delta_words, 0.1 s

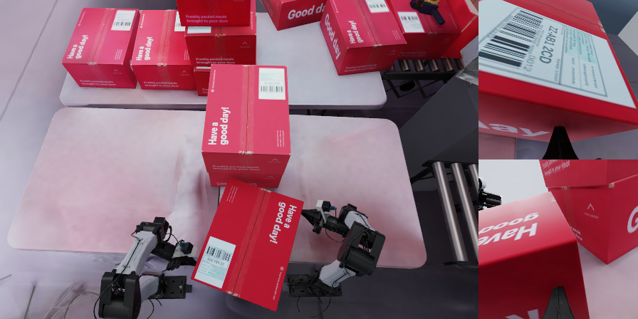R 261 1121 289, -90 13 41, 43 24 87, 0. L -157 1114 91, 83 44 -33, -22 -29 -93, 0. Camera 1248, 1 91 42, 100 -1 0

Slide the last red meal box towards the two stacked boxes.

R left 15 up 6 away 1 tipnear 1 ccw 3 tipleft 2 L up 5 near 10 tipnear 2 cw 1
